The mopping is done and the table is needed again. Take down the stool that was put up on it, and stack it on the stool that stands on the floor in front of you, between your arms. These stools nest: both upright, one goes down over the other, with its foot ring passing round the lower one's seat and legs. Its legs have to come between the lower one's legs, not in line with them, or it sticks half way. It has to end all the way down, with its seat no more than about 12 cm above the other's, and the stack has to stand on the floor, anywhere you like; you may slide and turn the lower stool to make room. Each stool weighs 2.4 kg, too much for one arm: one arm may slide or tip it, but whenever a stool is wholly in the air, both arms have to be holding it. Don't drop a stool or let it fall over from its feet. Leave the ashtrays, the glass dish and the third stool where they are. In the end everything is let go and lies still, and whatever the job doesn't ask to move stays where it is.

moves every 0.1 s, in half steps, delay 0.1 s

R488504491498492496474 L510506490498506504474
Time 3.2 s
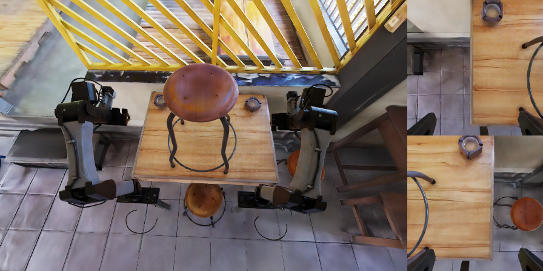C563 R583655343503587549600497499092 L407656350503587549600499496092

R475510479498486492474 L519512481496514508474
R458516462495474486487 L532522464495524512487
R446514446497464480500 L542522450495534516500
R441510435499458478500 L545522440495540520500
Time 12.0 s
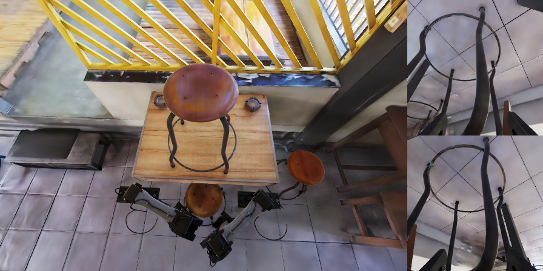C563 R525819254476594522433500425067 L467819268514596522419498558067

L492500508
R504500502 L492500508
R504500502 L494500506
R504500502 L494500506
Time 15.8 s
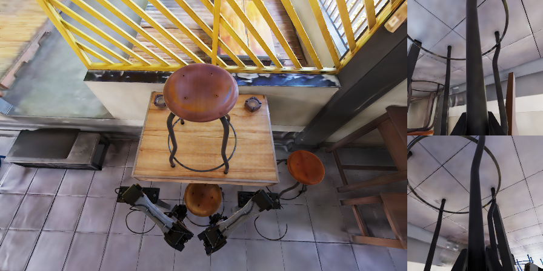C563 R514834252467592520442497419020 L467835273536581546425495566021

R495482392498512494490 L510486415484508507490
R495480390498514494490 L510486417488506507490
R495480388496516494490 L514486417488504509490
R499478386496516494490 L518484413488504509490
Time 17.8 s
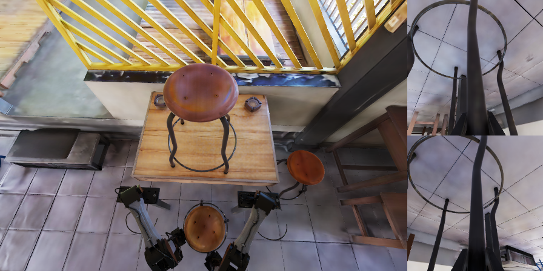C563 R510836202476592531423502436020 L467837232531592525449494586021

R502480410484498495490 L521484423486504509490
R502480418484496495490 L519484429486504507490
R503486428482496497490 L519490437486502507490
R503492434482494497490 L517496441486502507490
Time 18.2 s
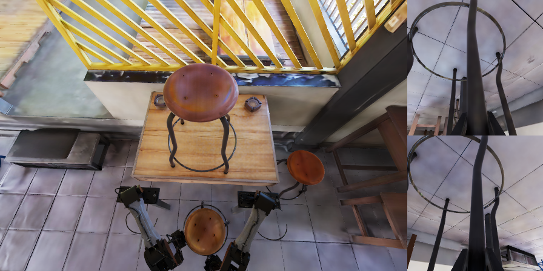C563 R510836199477592532422502437020 L467837230529592525449493586021

R503498436482494497490 L517500443486502507490
R503500438482494497490 L518504445486504507490
R503500440482494497490 L518504447486504507490
R505500444482494497490 L518504447486504505490
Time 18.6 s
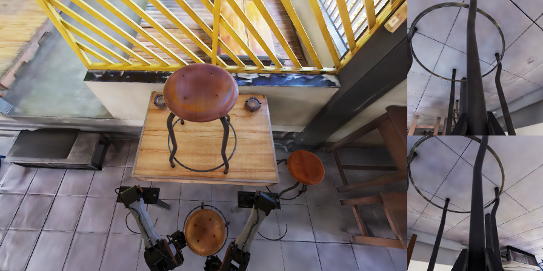C563 R510836198477592532422502437020 L467837229528593525449493586021

R504500446482494497540 L518504449486504505540
R504500446482494497540 L518504449484504505540
R504500448482494497537 L516502451486504505537
R511500467490498496509 L504502464490506504508
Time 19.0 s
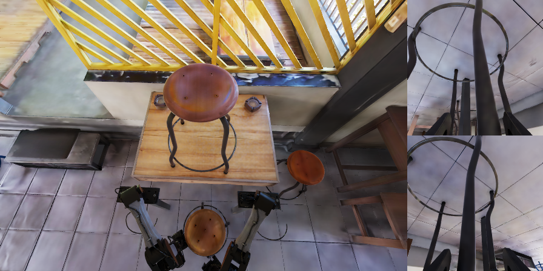C563 R508836193476593526424499436060 L469837227528593523447495585061

R516502489 L503500470492508504500
R512502497 L499500482496506504500
R506502508 L499498488
R505502512 L502498490
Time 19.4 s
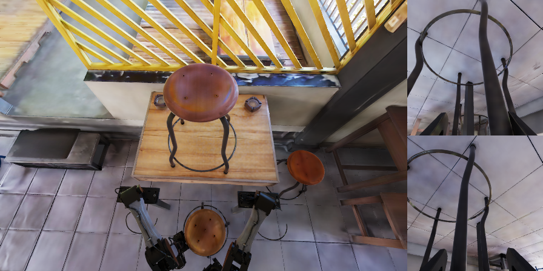C563 R509836189477595522425497434066 L469838224526595519449496586066

R503502512 L502498494
R503502514 L504498496
R503502512 L504498496
R502500510 L504498496
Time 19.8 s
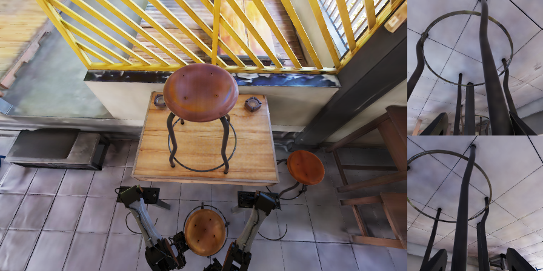C563 R510837189477595522425497434066 L469838223526595519450496586066

R502500510 L504498496
R500500508 L504498496
R500498506 L504498496
R498498504 L504498496
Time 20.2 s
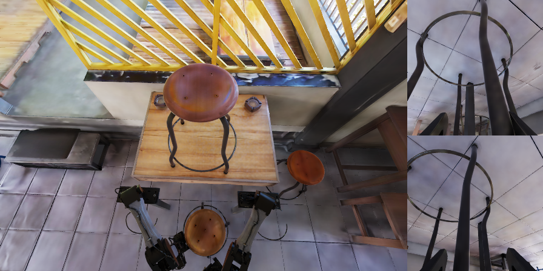C563 R510837190478595523424498435066 L469838223526595519450496586066

L504498496
L504498496
L502498496
L502498496
L504498498
R502486496 L492472490494502506500
R506472492502500502500 L479446481491502514500
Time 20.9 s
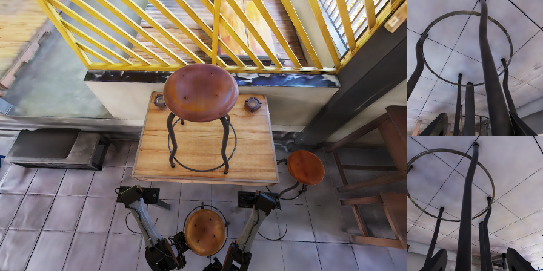C563 R510837191478595524424499435066 L469838223525595519450496586066

R506472492 L479444479489502515500
R494448464496500506500 L479430471487500517500
R487426443494498510500 L473426471485498519500
R487412435494498510500 L467414471483496523500
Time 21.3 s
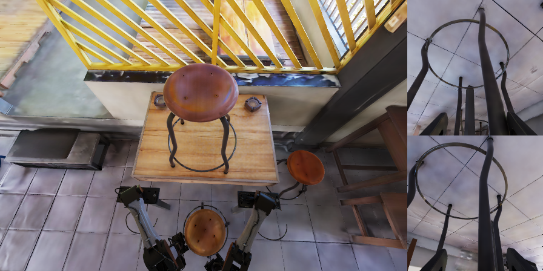C563 R514838197481594529423505436066 L466830222519597516450495586066

R481422437493498512500 L475432473487496517500
R486406451498500510500 L471414487487486519500
R491394468502500510500 L464392508489476523500
R491376482508502510500 L463364530491464526500
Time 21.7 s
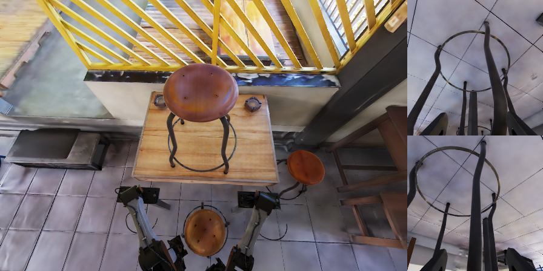C563 R515829192480593530423504436066 L463815217510599508447499585066

R483362481509502512500 L475356533489456525500
R475360483507502514500 L488358543491450522500
R474364499511502512500 L485360559495448522500
R475370515512504509500 L479366569497446522500
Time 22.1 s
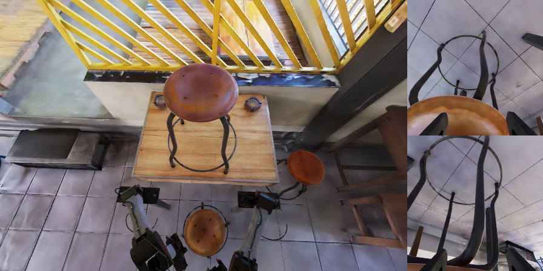C563 R515814193478591535422505437066 L464794220503600502433501574066

R473374527514504509500 L475368575499446522500
R474376537516504507500 L476370581497446522500
R468374543516506509500 L476372585497444520500
R462376546514506509500 L472376587497444520500
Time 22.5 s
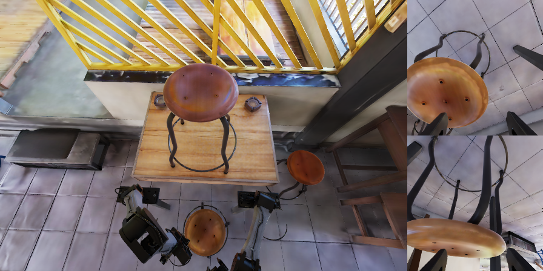C563 R514800197478588542422509439066 L467772228500600495416503554066

R462376550514506509500 L468380590497444520500
R464376552514504509500 L464384592497446520500
R466378554514504509500 L458388594497446520500
R469378557516504509500 L452394594495446518500
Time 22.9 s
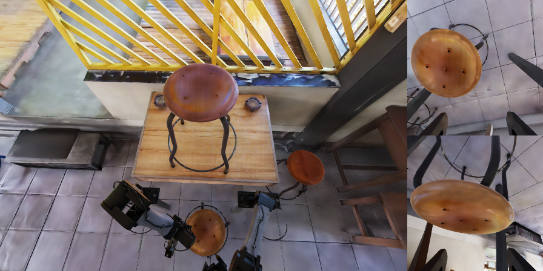C563 R511786205478585549419512442066 L471750240503599489404506528066

R469380559516504509500 L448400592493448518500
R471380563516504509500 L442406593493448518500
R473380565516504507500 L440410591491448518500
R473380567516504507500 L436414587491450516500
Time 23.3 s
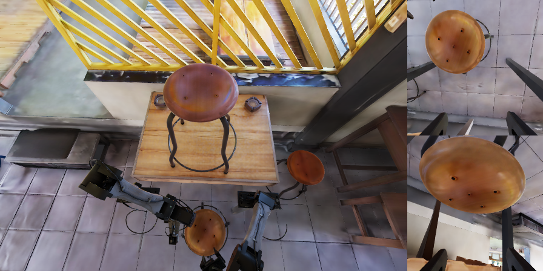C563 R508770214479580556417515446066 L471729256510598484401509496066

R475382569516502509500 L440414583489452513500
R477382573516502509500 L445422569488458509500
R479382575516500509500 L453430556486464507500
R479386571516500509500 L459460528483438517500
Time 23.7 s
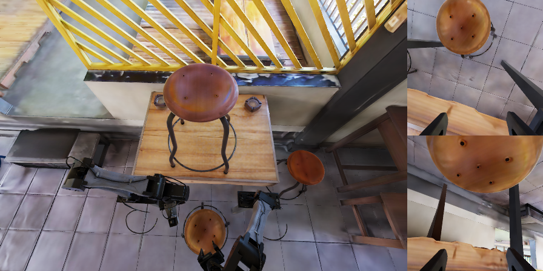C563 R505759222479577560415516450066 L467717269515597483405510472066

R479388571516500507500 L466482506479408527500
R485412557514498505500 L476496491479416527500
R489412561514498505500 L483498489477398527500
R491410564514498505500 L490496490477382527500
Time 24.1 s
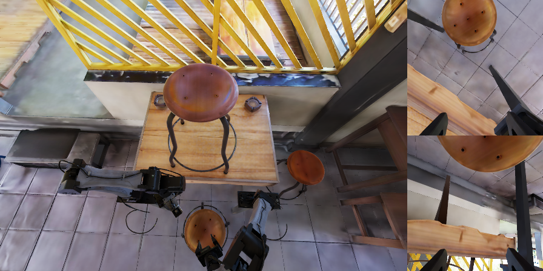C563 R503747230478574564413515453066 L464714273514597483421500439066

R493418556514496505500 L492496490479398523500
R489410559512496505500 L492496490479388525500
R489408563514496505500 L492496490477376527500
R493418558514496503500 L494496492481394523500
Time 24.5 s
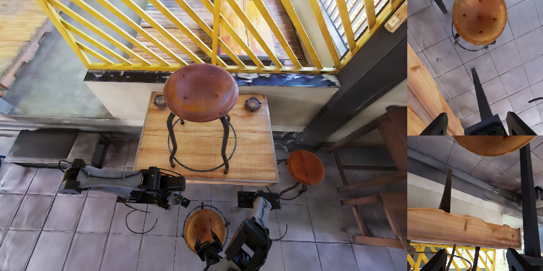C563 R502739237478571567412515455066 L463714273513597482462488408066

R493414562514496505500 L494496492479386525500
R495412566516496505500 L494496492479376527500
R497422560514494503500 L494496492481394523500
R495414564514496503500 L494496494481386525500
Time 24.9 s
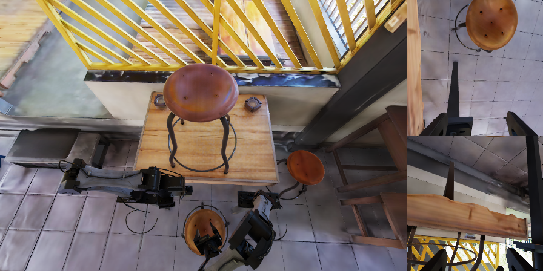C563 R501729245477568570410514458066 L463714273513597481524479405066

R497410568516494505500 L494496494479376527500
R501422560516494503500 L496496494481394523500
R501416564516494505500 L496496494481386525500
R501414568516496505500 L494496494479376527500
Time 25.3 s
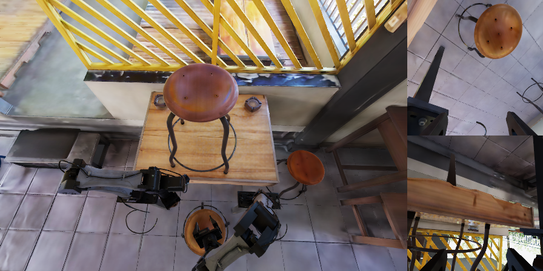C563 R500721251476565572410512459066 L463714272513597481569477432066

R503424564516496503500 L494496494483394523500
R503418568516496505500 L494498496481386525500
R507414570516494505500 L494498496481376527500
R509426562516494503500 L494498496483394523500
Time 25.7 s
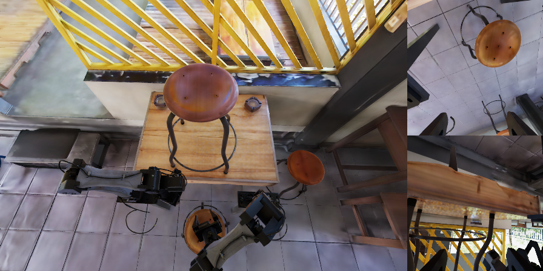C563 R500713258476562574408511461066 L463714272513597480594482473066

R507416566516496505500 L489478517485418513500
R509414572518496505500 L484458537488438503500
R514404583520496505500 L475436561488444495500
R518396589520496507500 L465422572490448490500
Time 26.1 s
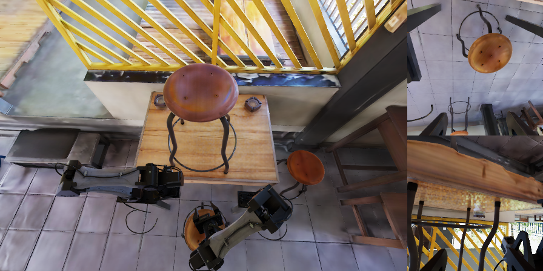C563 R501704266475559577407509463066 L463710276518596480598485515066

R520396587522496507500 L457422576487452489500
R522398585522498507500 L453426572487458489500
R526402585524498507500 L455432570487464487500
R528402583524498507500 L459434568485468483500
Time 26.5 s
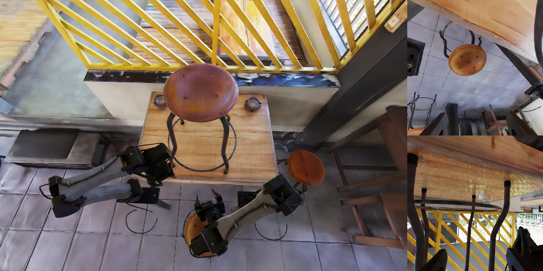C563 R502691277474554580406505466066 L459697293533593486584477548066

R530408577524498505500 L469442559485476481500
R529416571524500505500 L478450553485482481500
R527426561522500503500 L488460541485488483500
R527428559520500503500 L492460544487488479500
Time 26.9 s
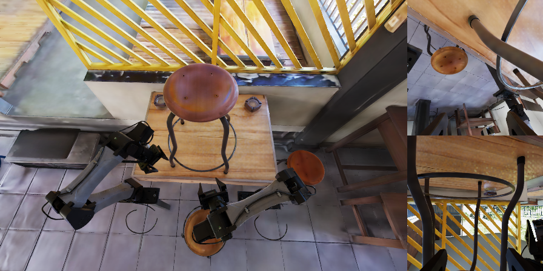C563 R505680286474548584405503469066 L453688307544589492569472567066

R529424557520502505500 L494458552489484476500
R529422555518502507500 L496456554489484474500
R529420555518502507500 L503458558489484472500
R529418555518504509500 L505458560487484471500
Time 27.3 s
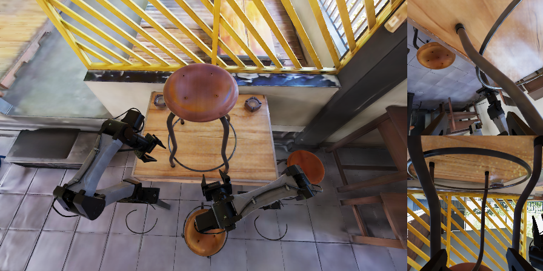C563 R509674294477544587404504472066 L451682319553585495557469576066

R531416555518504509500 L507458562487484471500
R532418553518506509500 L511456566487484469500
R534420552518508507500 L513456565484482467500
R536422552518510507500 L513456567484482467500
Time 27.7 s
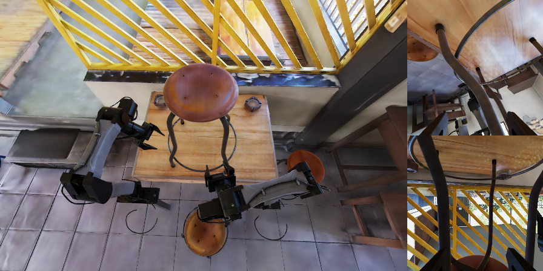C563 R512666301479540589403502477066 L450676332563578498544466583066

R534426548518510505500 L515454569482482467500
R534432545516510503500 L517456565480482467500
R532438539516508503500 L517460555481482469500
R530446533514506503500 L516466543481484471500
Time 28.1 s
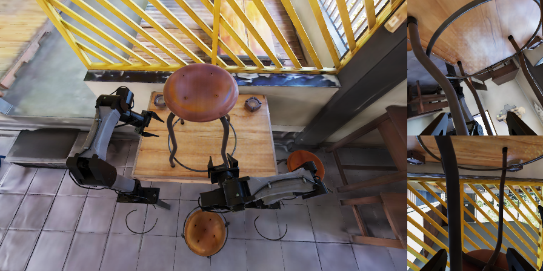C563 R516659307485537592401502483066 L451670345573569501532465588066

R525454523512504503500 L513476523483488477500
R521456521512504505500 L513478519483490481500
R519458519512504505500 L511482520485492483500
R519460521512504505500 L509480524485492483500
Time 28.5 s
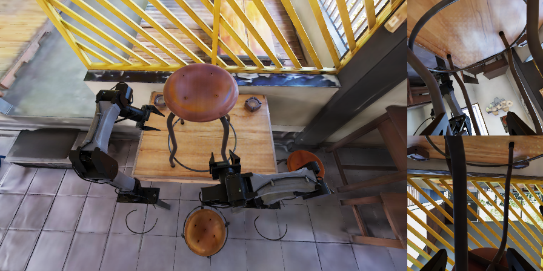C563 R517657309488536592401503486066 L452667350578563502525466591066

R519460519512504505500 L509484520485492483500
R517462517510504506500 L509486516485492485500
R517462517510504508500 L509486514485494485500
R517462517510504506500 L507486516487494485500
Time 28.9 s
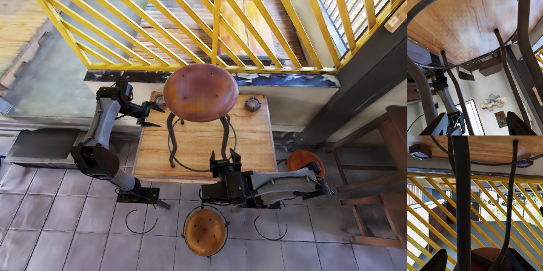C563 R518656311490536593401504488066 L453666354580560503521467592066

R517464517510502504500 L507488516487494485500
R517464513510502506500 L506490510485494487500
R515468511510502506500 L506492506487496489500
R512468509510502508500 L506494502490496490500
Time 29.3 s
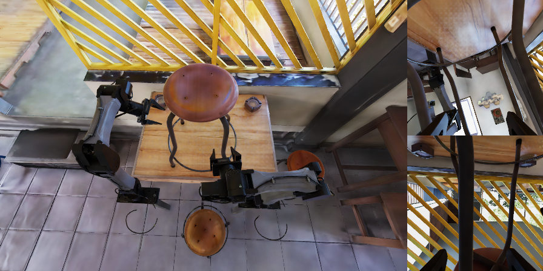C563 R519655312491536593401505489066 L453664356582557504518468593066

R514468509510502508500 L504496500490496490500
R512468509510502508500 L504496500490496492500
R512472509508502508500 L504496500490498492500
R510480508506500506500 L504498498492498492500
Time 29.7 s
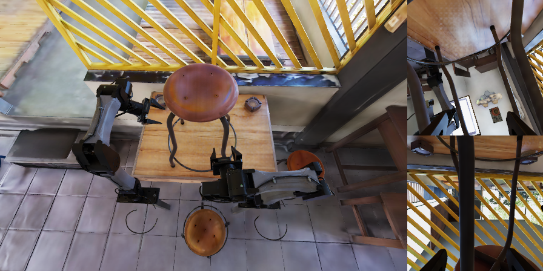C563 R519653312491534594401504489066 L453664356583556504517469593066

R506488504 L502500498494498494500
hold
R494504500
R492506498 L500502496
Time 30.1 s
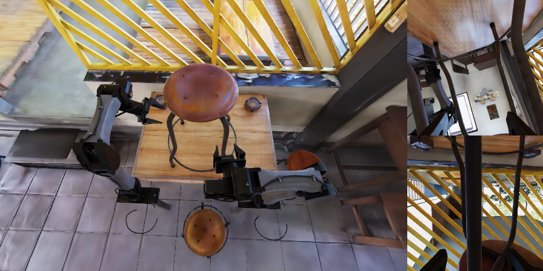C563 R521651313491531595401503489066 L454663357584554503515471594066

R492506498 L500504496
R494506498 L500504496
R494506498 L500504498
R496506498
